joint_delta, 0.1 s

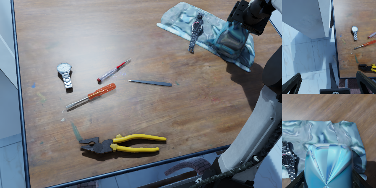R joints -31 127 112 -44 6 10, 464 -531 114, 38 -35 -86, -68 -74 1, 73. L joints 12 77 99 -85 6 11, 273 268 310, 47 -1 -88, -1 -100 0, 93. Camera 65 21 568, 40 -25 -88, -26 -95 15

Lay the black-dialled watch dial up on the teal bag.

R501497500495501502497 L500500500500500500501
